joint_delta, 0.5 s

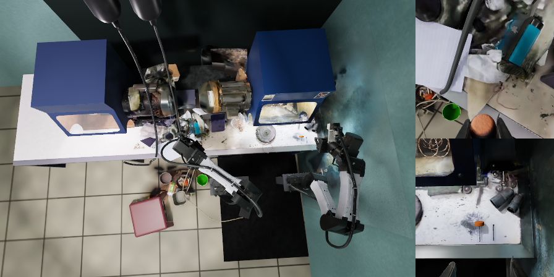R joints -17 48 47 -55 -9 -12, 221 -245 186, 58 0 -81, -2 -100 -1, 45. L joints 50 79 58 -50 16 12, 226 408 136, 41 7 -91, 55 -82 18, 21. Camera 74 336 1190, 18 -1 -98, -6 -100 0

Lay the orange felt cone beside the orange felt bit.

R481626772359488469511 L348388395524463525489
